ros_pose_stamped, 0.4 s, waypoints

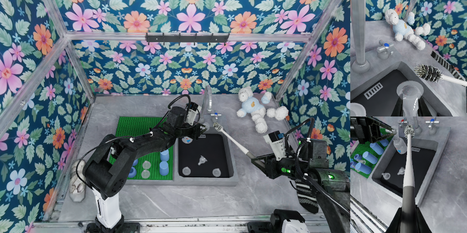R 201 -225 218, 55 52 -65, 42 -85 -32, 19. L 382 -52 173, 42 -82 -40, -68 -57 45, 18. Camera -116 86 856, 63 -2 -77, -1 -100 1
right_pose: {position: {x: 0.2008, y: -0.2249, z: 0.2180}, orientation: {x: -0.897, y: -0.145, z: -0.346, w: 0.235}}
right_gripper: {position: 0.0186}
left_pose: {position: {x: 0.3819, y: -0.0520, z: 0.1735}, orientation: {x: 0.801, y: -0.239, z: 0.379, w: 0.396}}
left_gripper: {position: 0.0184}

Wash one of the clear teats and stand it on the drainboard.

right_pose: {position: {x: 0.2016, y: -0.2226, z: 0.2168}, orientation: {x: -0.895, y: -0.142, z: -0.346, w: 0.242}}
right_gripper: {position: 0.0000}
left_pose: {position: {x: 0.3850, y: -0.0546, z: 0.1853}, orientation: {x: 0.779, y: -0.250, z: 0.404, w: 0.409}}
left_gripper: {position: 0.0064}
